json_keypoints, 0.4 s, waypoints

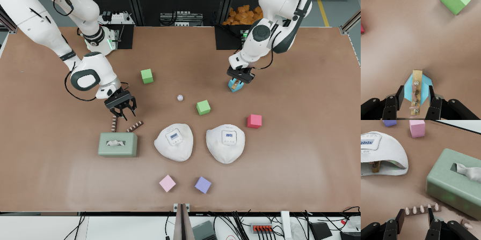R 526 -267 112, 51 29 -81, 50 -86 0, 46. L 311 323 125, 0 0 -100, -50 -87 -1, 46. Camera 872 2 1065, -32 0 -95, 0 100 0
{"right": {"points": [464.7, -302.4, 209.7, 509.1, -239.1, 112.2, 542.1, -295.9, 112.5]}, "left": {"points": [310.4, 322.1, 244.6, 294.4, 294.2, 124.3, 327.3, 351.0, 124.8]}}

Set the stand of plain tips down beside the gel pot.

{"right": {"points": [464.8, -302.6, 209.9, 509.1, -239.2, 112.4, 542.3, -296.3, 112.7]}, "left": {"points": [325.7, 314.8, 194.2, 307.8, 287.6, 74.1, 343.8, 343.0, 74.3]}}
